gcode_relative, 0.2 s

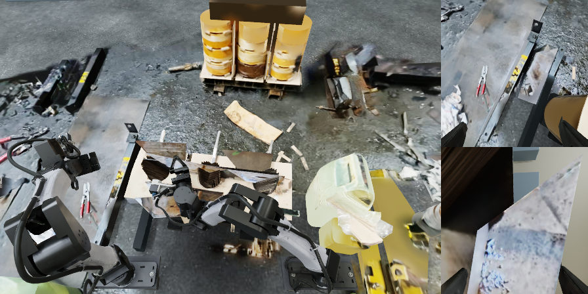R 356 164 81, 95 30 -3, 4 -2 100, 91. L 343 502 124, 61 23 -76, 34 -94 -1, 91. Camera -100 -19 889, 56 3 -83, 1 -100 -3

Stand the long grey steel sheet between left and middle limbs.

T1 G91 G1 X2.8 Y2.5 Z-3.2 A-2.4 B3.1 C-0.3 S91.8
T2 G91 G1 X-1.8 Y25.4 Z-14.3 A0.2 B0.0 C-0.2 S91.8
